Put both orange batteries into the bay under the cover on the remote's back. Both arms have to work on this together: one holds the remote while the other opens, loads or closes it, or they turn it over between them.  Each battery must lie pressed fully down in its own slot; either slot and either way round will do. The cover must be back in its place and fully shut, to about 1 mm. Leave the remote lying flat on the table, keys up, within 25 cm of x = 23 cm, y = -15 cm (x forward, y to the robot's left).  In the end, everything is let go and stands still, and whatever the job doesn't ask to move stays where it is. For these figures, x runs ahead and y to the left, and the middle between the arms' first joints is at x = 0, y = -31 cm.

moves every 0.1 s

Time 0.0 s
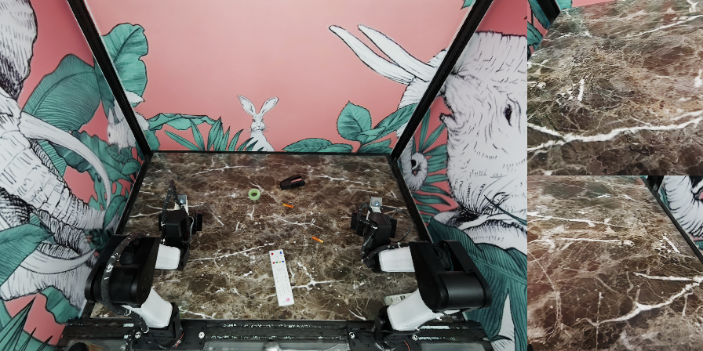C550 R602702373537540584593478470093 L429704374475544586596524515093

R486503506497497503500
R473506512494494506500
R461507519492491509500
R455506520492491510500
R454509516490491511500
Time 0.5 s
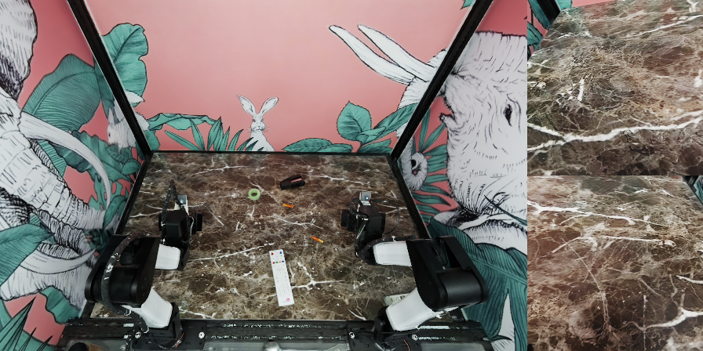C550 R591704378526548584596482481093 L429704374475544586596524515093

R453512511488492511500
R453512507487493511500
R452510504486493510500
R452510501486493510500
R453509497485494509495
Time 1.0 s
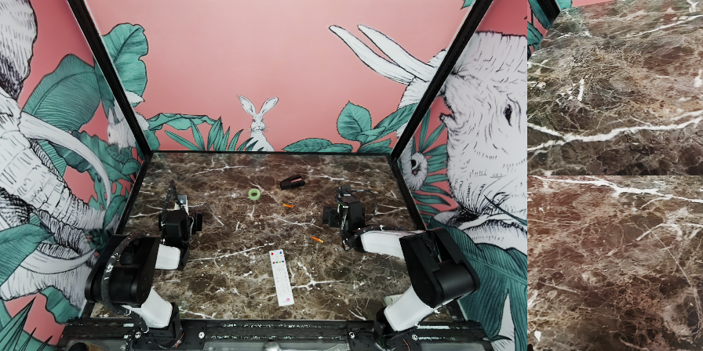C550 R572706381510562578599491495092 L429704374475544586596524515093

R453508494484494508495
R453507491484494508500
R454505488483495507500
R455505483483496506500
R456504481482496505500
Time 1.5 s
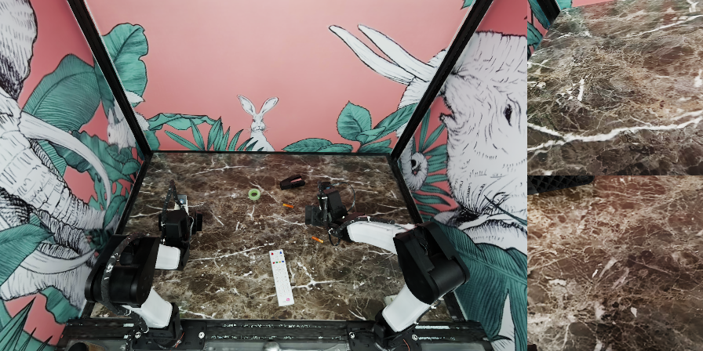C550 R553707378497575567600500505089 L429704374475544586596524515093

R458503476482496505500
R460502474481497504500
R462501471481497503500
R463500468481497501500
R466499464481498500500
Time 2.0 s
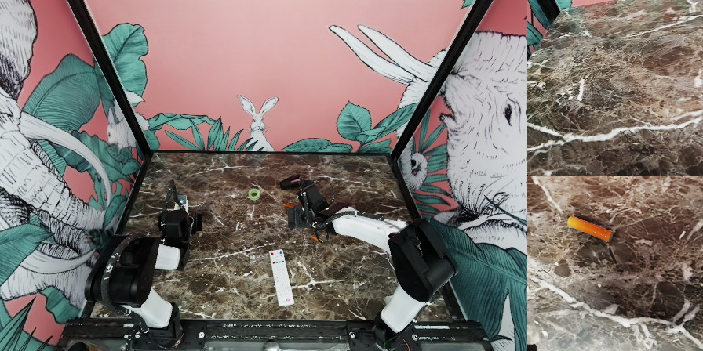C550 R536705370489585551599506512089 L429704374475544586596524515093

R468498462481498499500
R472496460481499498495
R475495458481499498495
R477494456481499497500
R480492454481500495500
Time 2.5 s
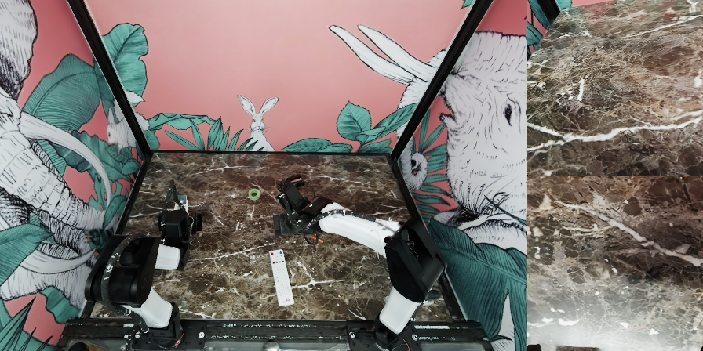C550 R523701357486593534598509515084 L429704374475544586596524515093

R482491453482500494500
R485490452482500493500
R490489450482501492500
R493488450482501491500
R496487449483501490500
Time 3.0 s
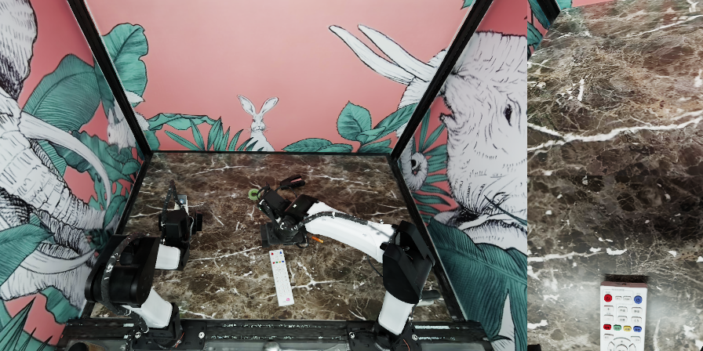C550 R514695341490598517598507517084 L429704374475544586596524515093

R501492462487501492500
R505494464488502491500
R507494468489502491500
R504492468490501491500
R503492470491501492500
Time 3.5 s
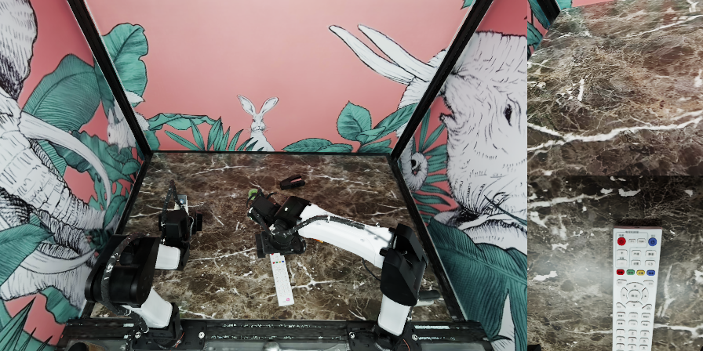C550 R512692330495600507598503517084 L429704374475544586596524515093

R504494474491501492500
R506497481493501493500
R506502486494501494500
R507506488495501495500
R506508488496501495500
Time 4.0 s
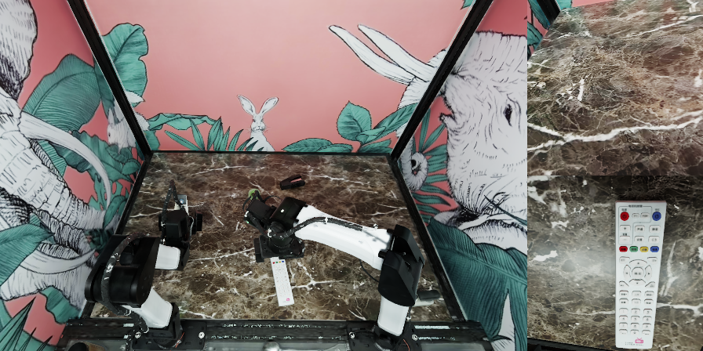C550 R512691327498600503599502516084 L429704374475544586596524515093

R506511488496500495500
R506514487496500494500
R505513488496500495500
R505511490496500495500
R505508491497500495500
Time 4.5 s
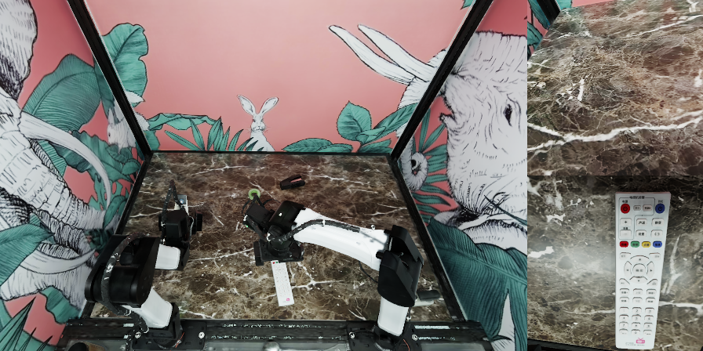C550 R512693325499600502599501516084 L429704374475544586596524515093

R505507492497500495500
R506506492497500496500
R506506493497500496500
R506506493497500495500
R507505493497500495500
R507505493497500495500
R507505493497500495500
R507505493497500495500
R507505493497500495500
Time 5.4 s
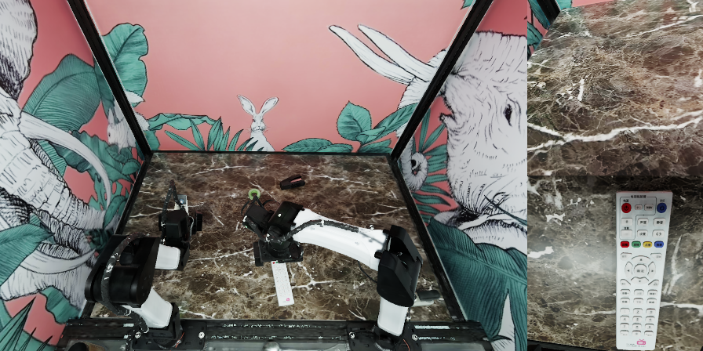C550 R512694325500600501599500516084 L429704374475544586596524515093

R506504493497500496500
R505503494498500497500
R504501496
R503501497
R503501497
R503501497
R503501497
R503501497
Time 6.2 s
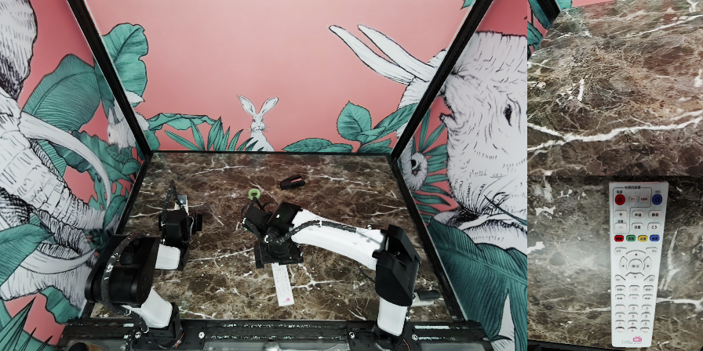C550 R513695323502600499599498516084 L429704374475544586596524515093

R502500498
hold
hold
hold
hold
R504513502500500500494
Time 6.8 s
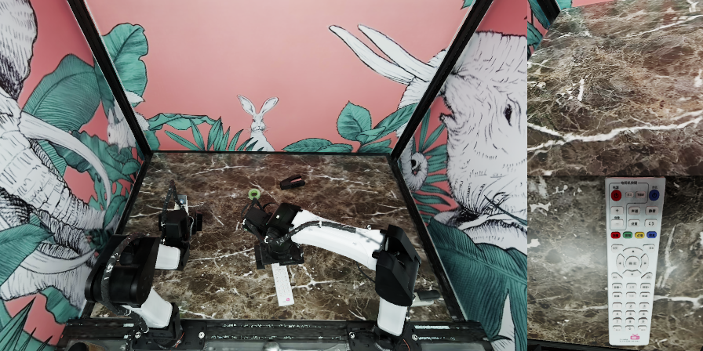C550 R514695323503600499599497516083 L429704374475544586596524515093

R507528504500500500494
R510539505
R504529508501499503500
R498525512503499505500
R494523513503499505500
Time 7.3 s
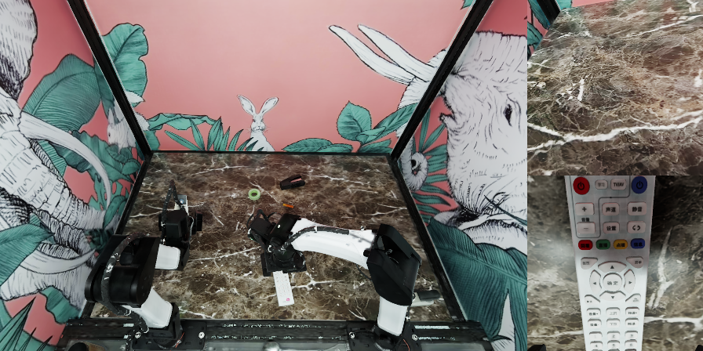C550 R518708322506600497599495516079 L429704374475544586596524515093

R496524510503498504500
R497522509502498503500
R497519509502499503500
R496515509502499503500
R496513509502499503500
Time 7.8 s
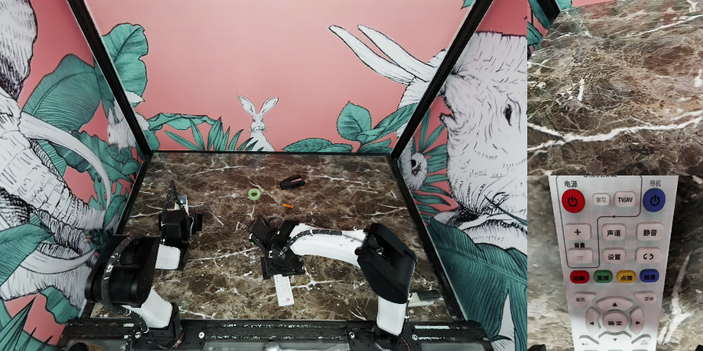C550 R518715322504600498599496516079 L429704374475544586596524515093

R497512508
R498509507
R499509506
R499509506
R500511506
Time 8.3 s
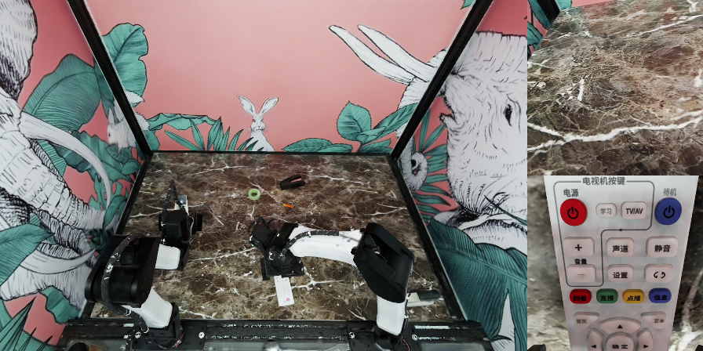C550 R517718323503600499599497516079 L429704374475544586596524515093

R500509506
R500506506
R500503506
R500502506
R501502504
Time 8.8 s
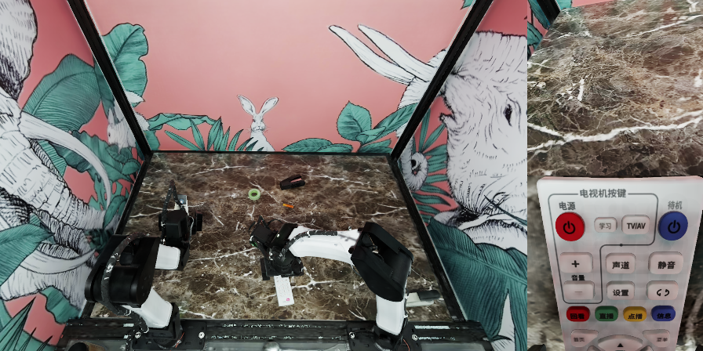C550 R517719323503600499599497516079 L429704374475544586596524515093

R500502503
R500502503
R501502503
R500502503
R501501503
R501501503
R501501503
R501501503
R501501502
R500501502
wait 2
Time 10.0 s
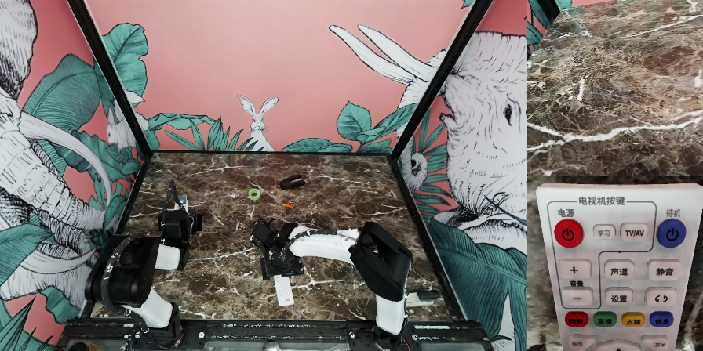C550 R517720324503600499599498517079 L429704374475544586596524515093

R500501501500500500460
R500501501500500500460
R500501501500500500474
R500501501500500500487
R500501501500500500487
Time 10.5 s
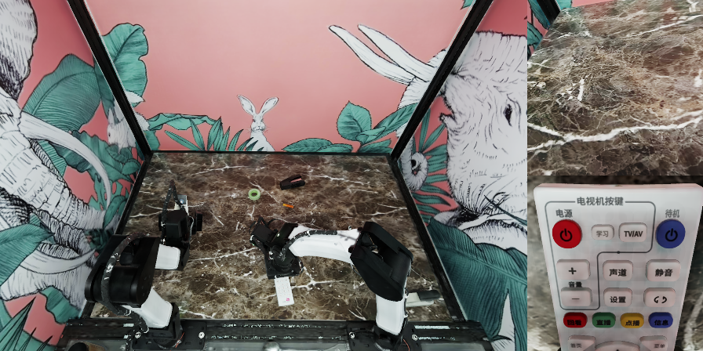C550 R517720324503600499599498517048 L429704374475544586596524515093

R500501501500500500486
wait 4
R500486500
R500470500
R499468500
R494461505501499503490
R491458507502497507490
R483462515502495513490
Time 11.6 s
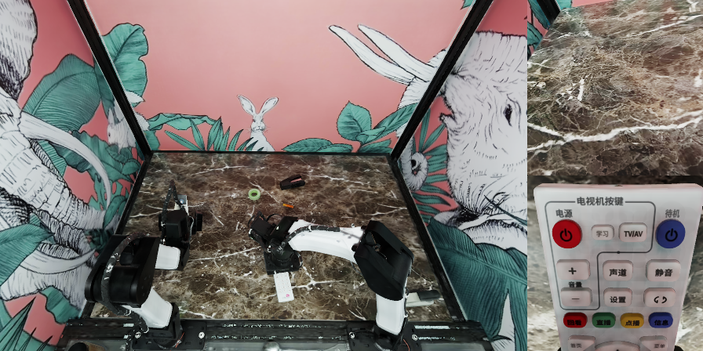C550 R516714326503600498598498518048 L429704374475544586596524515093

R476468521503493518490
R468477528505491522490
R461482533506489526490
R466483525506491522490
R465484527508490523490
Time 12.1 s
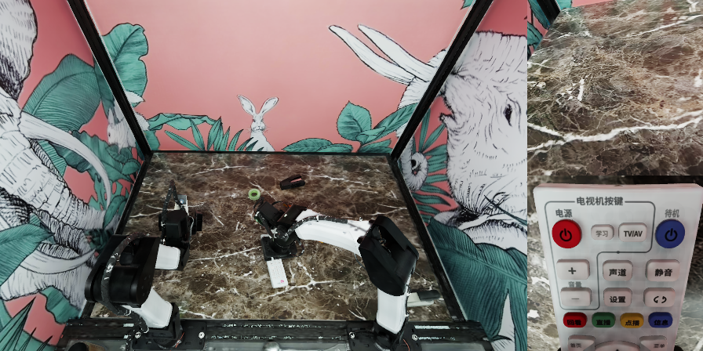C550 R510711336483598500595517525048 L429704374475544586596524515093

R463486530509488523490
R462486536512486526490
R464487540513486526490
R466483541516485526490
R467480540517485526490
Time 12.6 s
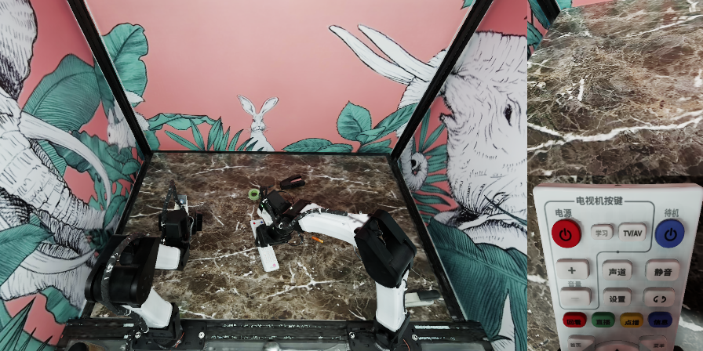C550 R502711349459591507585535539048 L429704374475544586596524515093

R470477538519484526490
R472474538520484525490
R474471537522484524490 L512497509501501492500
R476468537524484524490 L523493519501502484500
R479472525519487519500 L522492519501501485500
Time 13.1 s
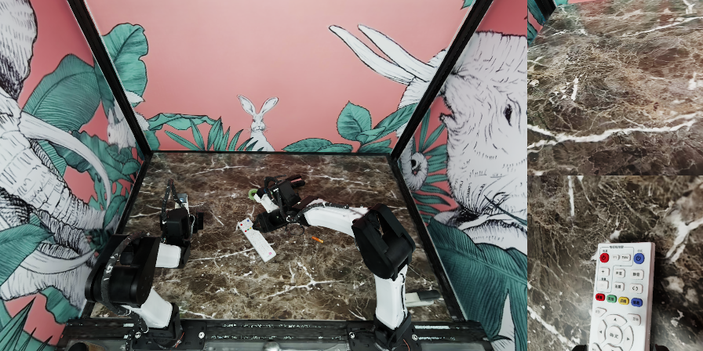C550 R497707364438577516569544558034 L431704376478545586597518515093

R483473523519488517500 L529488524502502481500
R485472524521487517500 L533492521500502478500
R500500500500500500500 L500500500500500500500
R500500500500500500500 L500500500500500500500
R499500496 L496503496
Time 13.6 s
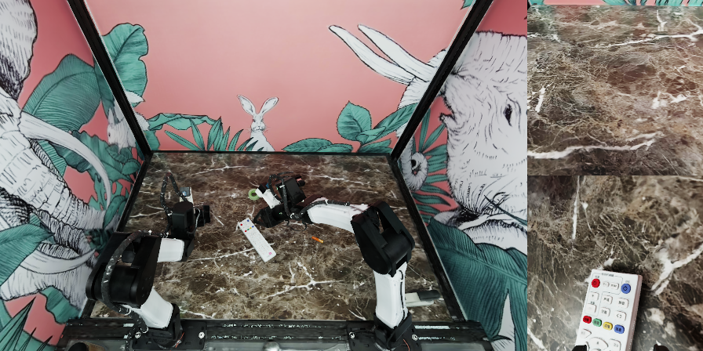C550 R498707369433571519563543564034 L437702380485547587599507513093

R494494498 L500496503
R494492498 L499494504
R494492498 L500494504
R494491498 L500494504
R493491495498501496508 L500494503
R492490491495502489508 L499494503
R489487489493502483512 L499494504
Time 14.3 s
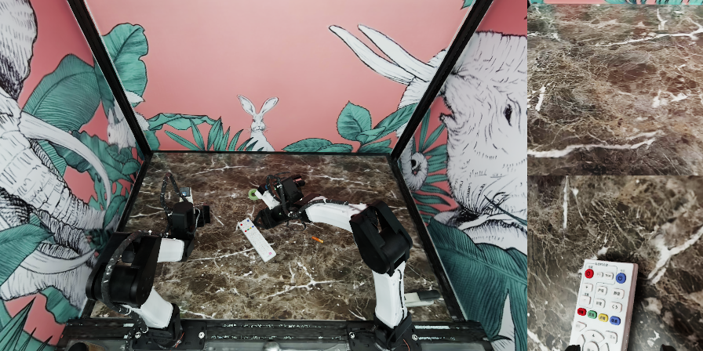C550 R498708368438577516567541562043 L437702380485547587599507513093

R488484487493502481508 L499494504
R493488484492503478512 L499494504
R499494481491503476508 L499494503
R502497480491503474512 L499494504
R503496479492503474509 L500494503
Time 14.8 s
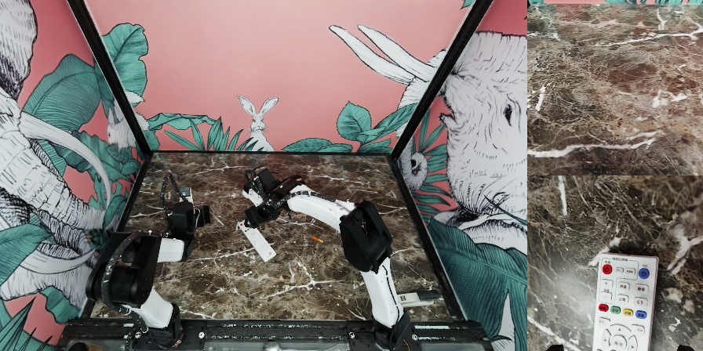C550 R493705365460591510576527560062 L437702380485547587599507513093

R505495483494503480505 L500494504
R506493483495502482508 L500494504
R507493484496502482508 L499494504
R502491487497501483505 L499494504
R501491484498500482508 L499494503
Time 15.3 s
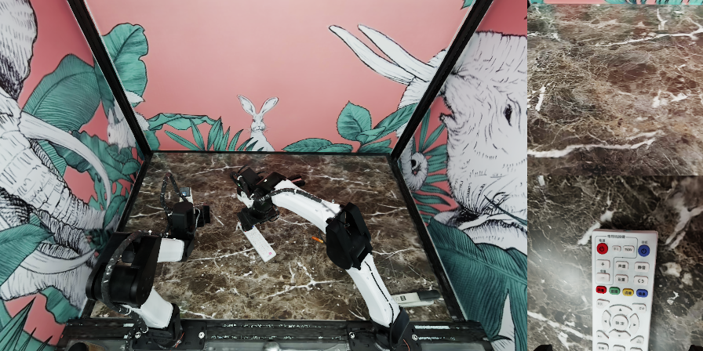C550 R493705362481598505580513559073 L437702380485547587599507513093

R502490482498500481508 L500494504
R504491482498500482505 L500494503
R506491485498501486500 L500494504
R509492487498501490500 L499494504
R509492489499502494500 L499494503
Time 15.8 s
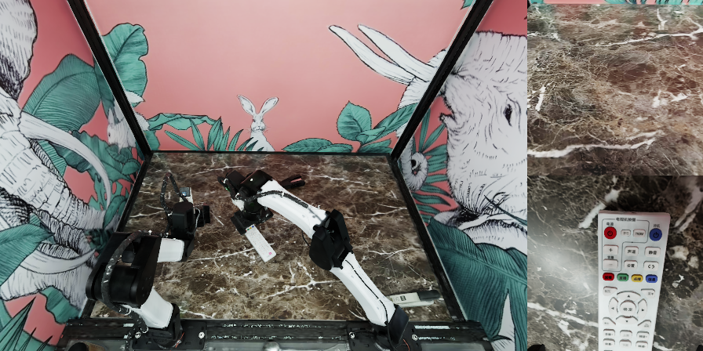C550 R492705359496600502580502560080 L437702380485547587599507513093

R506491492500502496500 L499494504
R502491494 L499494504
R501490494 L499494503
R499490495 L500494504
R498490496 L500494504
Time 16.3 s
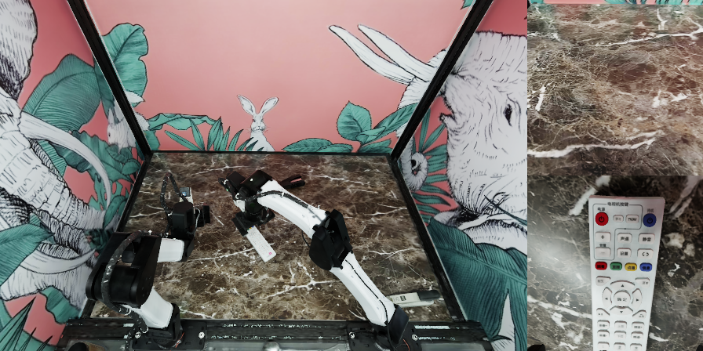C550 R494705358499600500580501560080 L437702380485547587599507513093

R498490496 L499494503
R497490496 L499494504
R497490497 L499494503
R497490497 L500494503
R497490497 L500494504
R497491496 L500494503
R498492496 L499494504
R498492496 L499494503
R498492496 L499494503
R498492496 L499494504
R498492496 L499495503
R498492496 L500494504
R498492496 L500494504
R498492496 L499494503
R498492496 L499494503
R499494497 L499494504
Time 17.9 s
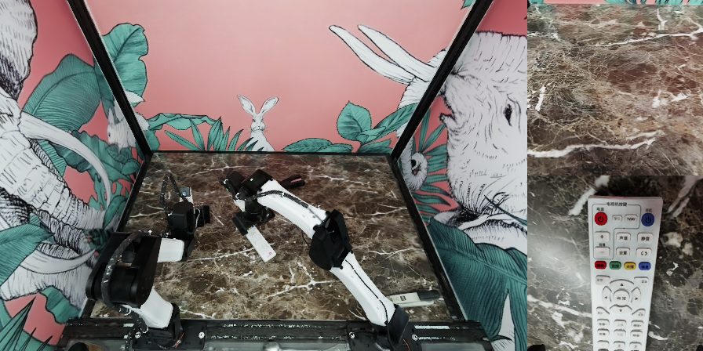C550 R494704358499600501581500559080 L437702380485547587599507513093

R502498497501501499500 L500494504
R503500498 L499494503
R503498499 L500494504
R500492501 L499494503
R498488502503501502500 L499494503
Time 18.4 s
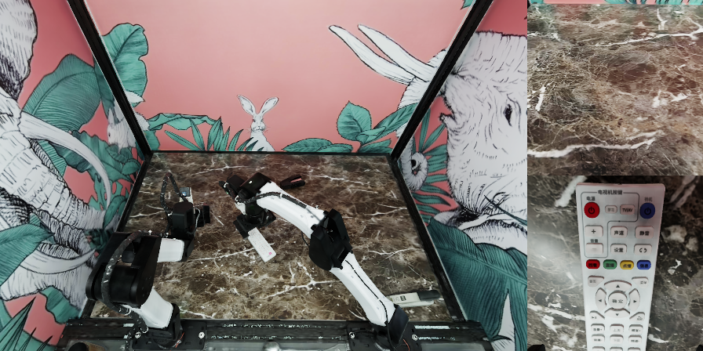C550 R495708357502600499581499559080 L437702380485547587599507513093

R498487502503501502500 L499494504
R498487501502501502500 L499495503
R498487501502501502500 L500494503
R498487501502500502500 L500494504
R498487501502500502500 L500494504
R498487501502500502500 L499494504
R498487501502500502500 L499494503
R498487501502500502500 L499494503
R498488501 L499494503
R499491500 L499495503
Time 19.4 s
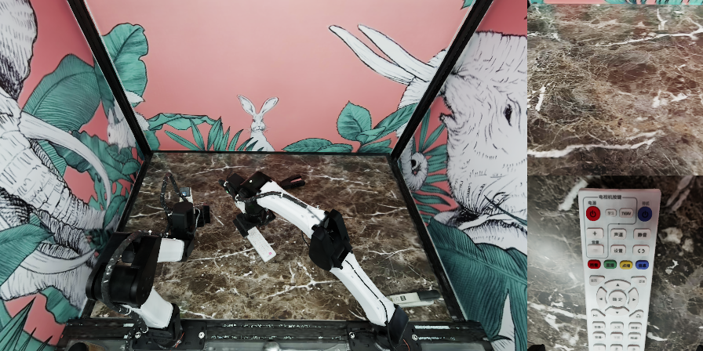C550 R495706358501600500581499559080 L437702380485547587599507513093

R499492500 L500494504
R500494500 L500495503
R500494500 L500494503
R499494500 L499494503
R499494500 L499495503
R499494500 L499494503
R499494500 L499494504
R499494500 L499494504
R499495500 L499494503
R499495500 L500494503
R499495500 L500495503
R499507500500500500500 L500494503
R499516500499500499500 L499494504
R499519500 L499494503
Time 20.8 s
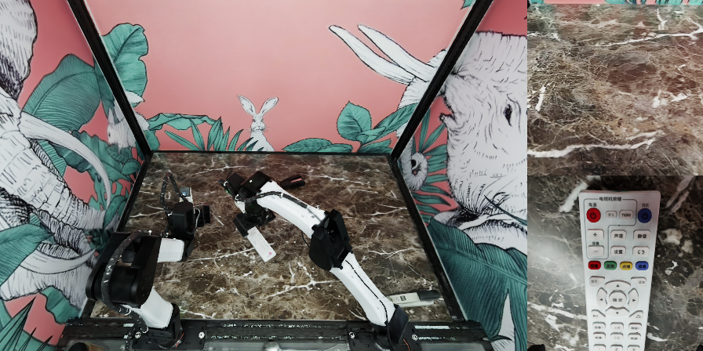C550 R495707358501600501581499559080 L437702380485547587599507513093

R500524499499500498500 L499495503
R500527499 L500494503
R500527499 L500494503
R499524500 L500494503
R498521500 L499494503
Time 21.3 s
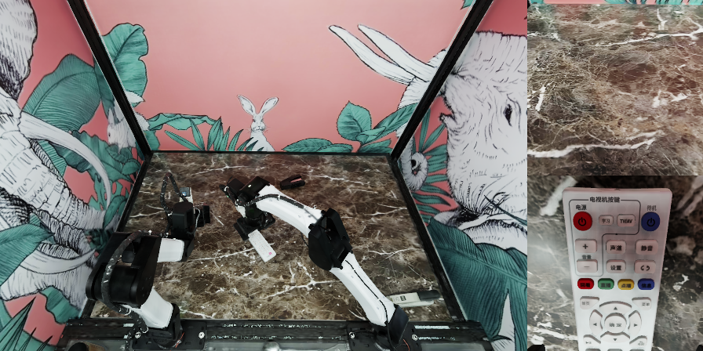C550 R495713358502600500581498559080 L437702380485547587599507513093

R498518500 L499494503
R499518499 L499495503
R500519498 L500495503
R500518498 L500495503
R500516498 L499495503
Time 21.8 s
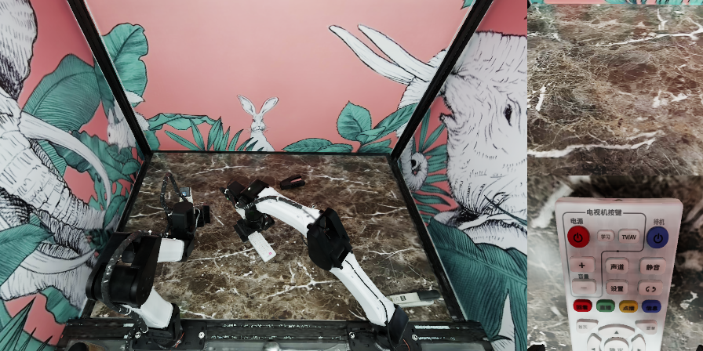C550 R495717358502600500581498559080 L437702380485547587599507513093

R500513498 L499495503
R500510498 L499495503
R500509498 L500495503
R501509498 L499495503
R501509497 L499495503
R501509497 L499495503
R501509497 L500495503
R501509497 L500495503
R501509497 L500495503
R501509497 L499495503
R501509497 L499495503
R501509497 L500495503
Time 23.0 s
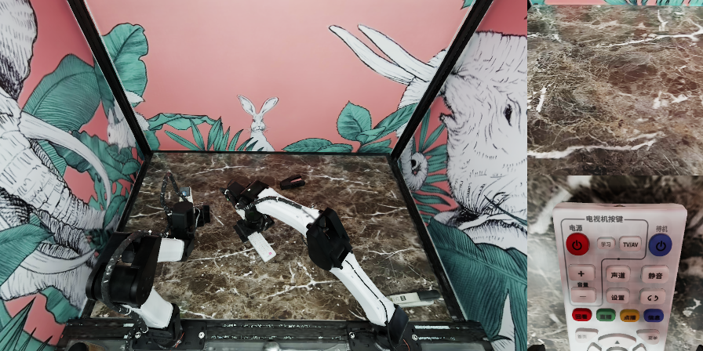C550 R495717358501600501581499559080 L437702380484547587599508514093

R501509497 L500496503
R501508497 L500496503
R501506498 L500496502
R501505499 L500496502
R501504500 L499497502
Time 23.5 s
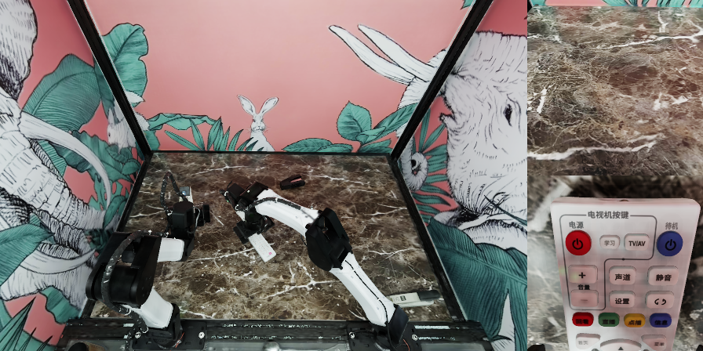C550 R495719357502600500581498559080 L437702380484547587599508514093

R501504500 L499497502
R501504500 L500497502
R501504500 L500497502
R501503500 L500497502
R501503500 L500497502
R501503500 L500497502
R501504500 L500497502
R501504500 L500497502
R501504500 L500497502
R502505499499500499490 L500497502
R502506499499500499490 L500497502
R502506499499501499484 L500497502
R502506499499500499489 L499497501
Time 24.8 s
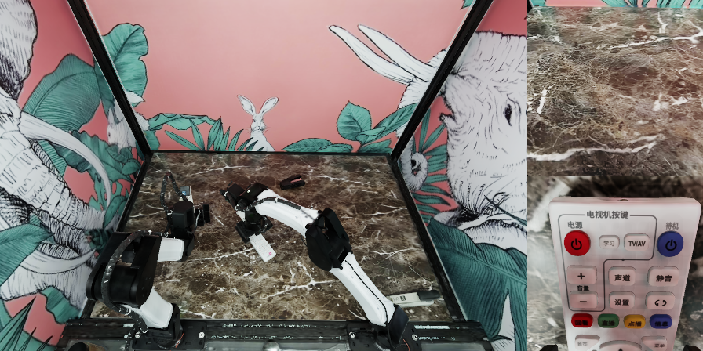C550 R495719357502600500581498559063 L437702380484547587599508514093

R501505500499500499494 L500497501
R501505499 L500497501
R501505499 L500498501
R501503500 L500498501
R501503500499500499474 L500498501
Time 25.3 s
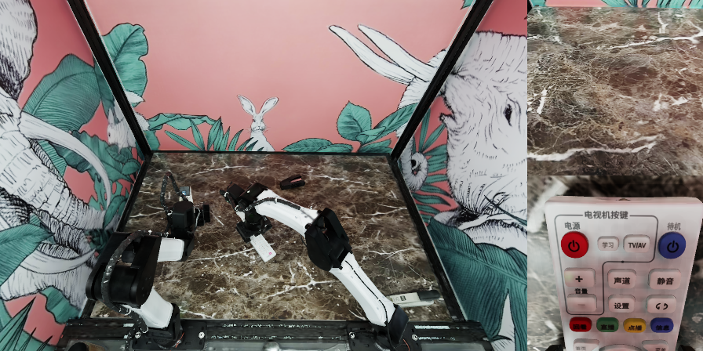C550 R495719357502600500581498559054 L437702380484547587599508514093

R501503500499500499474 L500498501
R501502500499500499486 L500497501
R501502500499500499486 L500498501
R501502500499500499486 L500497501
R501502500 L500498501
R501502500 L500497501
R501502499 L500497501
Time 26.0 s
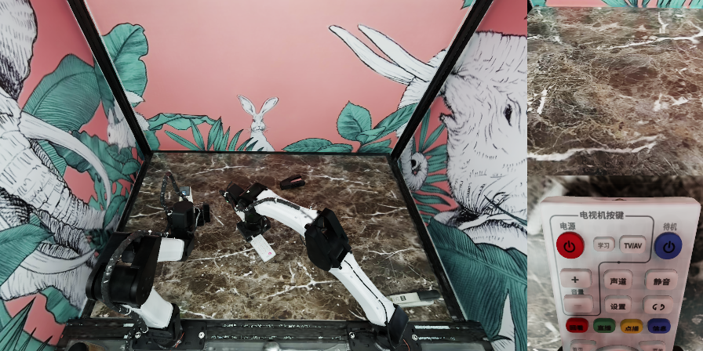C550 R495719358503600500581498559048 L437702380484547587599508514093

R501502499 L500498501
R501502499 L499498501
R501502499 L499498501
R501502499 L500498501
R502502499 L501498501
R502502499 L500498501
R502502499 L500498501
R502502499 L500498501
R501502499 L500498501
R502502499 L500498501
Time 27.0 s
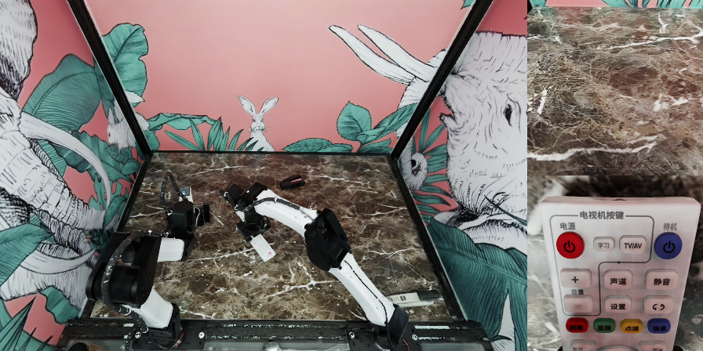C550 R495719358503600500581498559048 L437702380484547587599508514093

R501487499500500500490 L500498501501500500487
R501472499501500501490 L501498501501500500487
R500469500 L500498501501500500493
R497465505502500505490 L500498501
R495463510503499509490 L500498501
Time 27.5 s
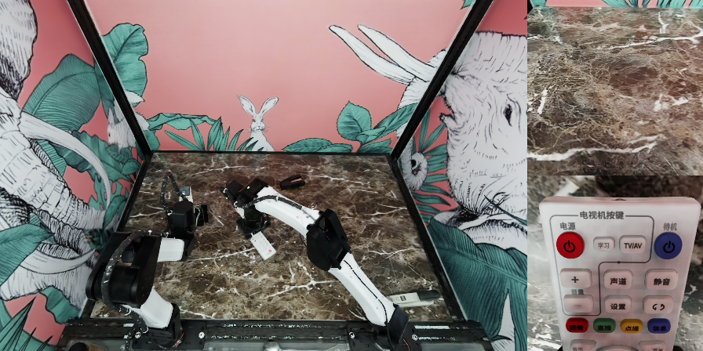C550 R494714358502600500581498559048 L437702380484547587599508514080

R490469519504498514490 L500498501
R485473528506496520490 L500497501
R480476539508494526490 L500498501
R477478546510493530490 L500498501
R475474548513491532490 L500498501
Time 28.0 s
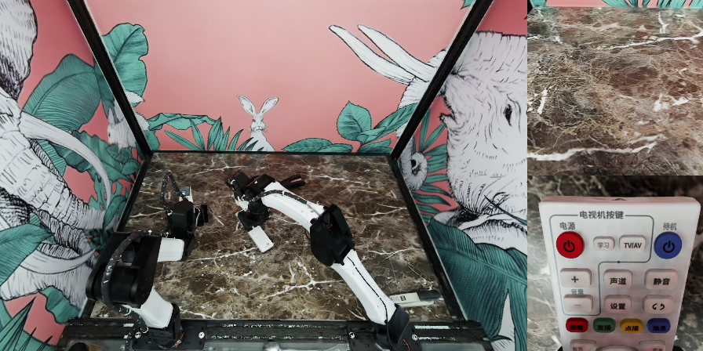C550 R492716366486599501580510560048 L437702380484547587599508514080

R472469549516490534490 L500498501
R471462551520488535490 L500498501
R471463556523487535490 L500498501
R476464554524487533490 L511491510501501493500
R480464551525488530490 L521484518500501487500
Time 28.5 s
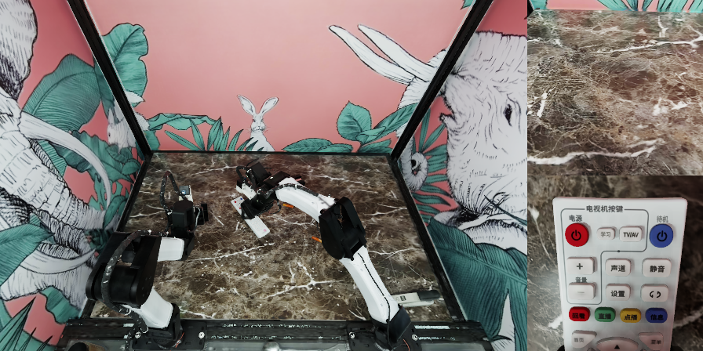C550 R488713379457590508569527567048 L437700382484545588599505515080

R484465544524489525490 L525483520499501485500
R488463542526489523490 L531486516496502482500
R491461541526489522490 L533493510493503480500
R495461536525490520490 L530497507492503481500
R499459536526490520490 L532492506491503480500
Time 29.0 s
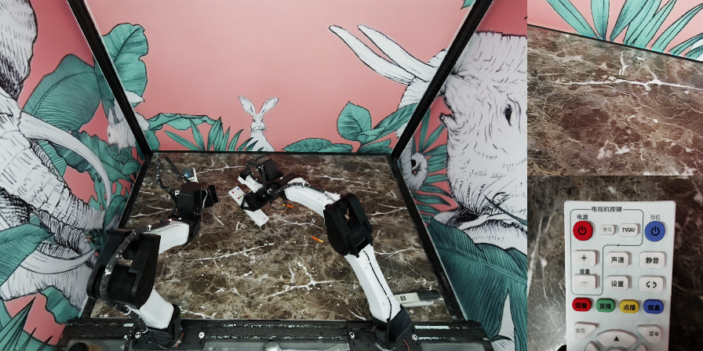C550 R486711389438577517557529577048 L448689392495544590598484513080

R502457534527490519490 L534490505490502479500
R502458530526491518490 L532491503490502481500
R504455529527491517490 L533488498489502480500
R507453527528490517490 L533489492487501480500
R507453524527491516490 L530490490487501482500
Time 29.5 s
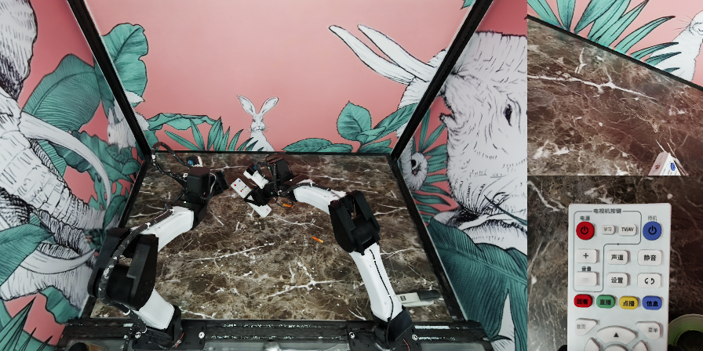C550 R488708396426563525547522585048 L459680396507549587592462514080

R510450523529491516490 L532485488487501481500
R512447521531490516490 L533483487487501479500
R510448517528491515490 L528489487488501483500
R513445516530491515490 L531488485487501482500
R515441514532490515490 L533488484485500480500
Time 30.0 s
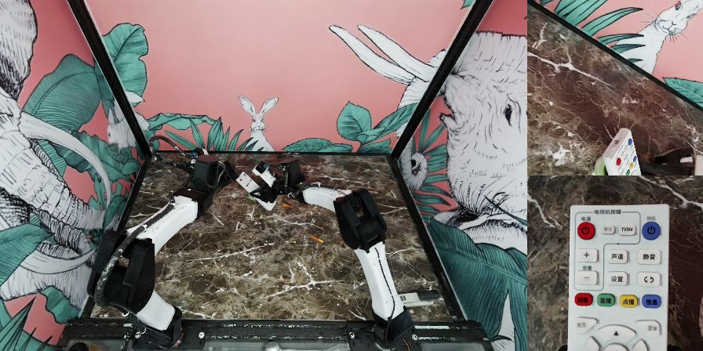C550 R494705401418549530539510591048 L471671395518553583581444518080

R512442510529491513490 L527491486487501484500
R514439509532491514490 L530491486486500482500
R517435507535490514490 L532496484483500481500
R520430502539489515490 L539496482481500478500
R524427501542489515490 L543497482480500476500
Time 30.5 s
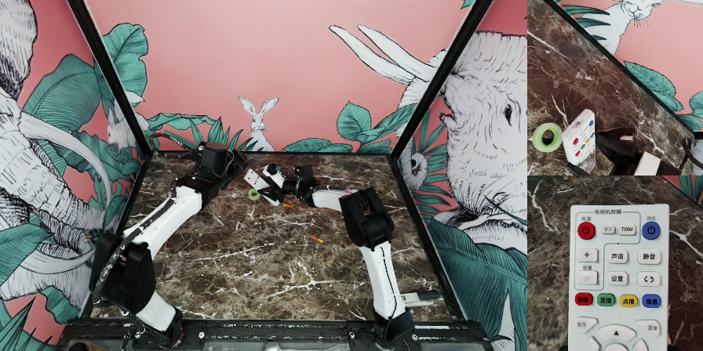C550 R501701403412535533533494594048 L483660393531554578564427524080

R517429501536491513490 L530509484482500483500
R516428497538490512490 L529514483481500484500
R518427493540489511490 L531513482480500483500
R523429486543489511490 L539508479478500480500
R527430484544489510490 L542505477477500479500
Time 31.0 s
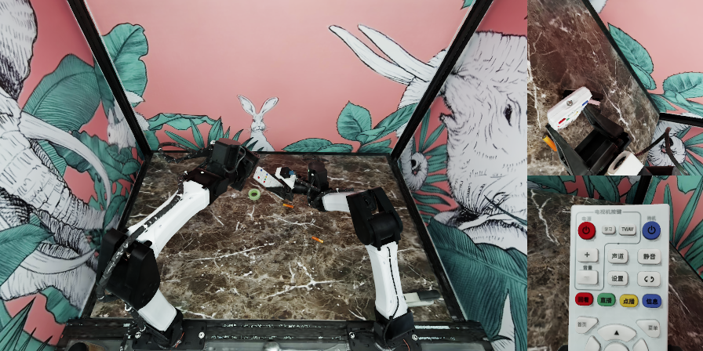C550 R509694402407518533527471592048 L495657389543556570546419537080

R529433481545490509490 L540506474475499480500
R526435480544491507490 L535509473474499482500
R518440481538492506490 L526512477477499487500
R515445481536492505490 L521515478479499490500
R515450482533493505490 L518516480480499492500
